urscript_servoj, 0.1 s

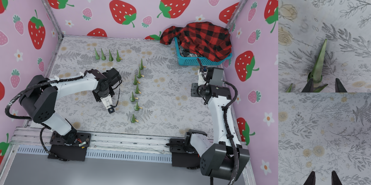R joints -7 55 46 -47 -4 -6, 259 -327 156, 56 0 -83, -1 -100 0, 22. L joints -39 89 55 -51 -13 110, 230 161 56, 19 13 -97, -51 86 2, 30. Camera -186 -38 876, 49 1 -87, 6 -100 2
servoj([-0.1286, 0.9626, 0.8032, -0.8117, -0.0700, -0.1053]) # right
rq_move(195) # right
servoj([-0.6888, 1.5557, 0.9542, -0.8977, -0.2254, 1.9180]) # left
rq_move(174) # left

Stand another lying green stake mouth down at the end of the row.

rq_move(193) # right
servoj([-0.7345, 1.5565, 0.9799, -0.8745, -0.3156, 1.9428]) # left
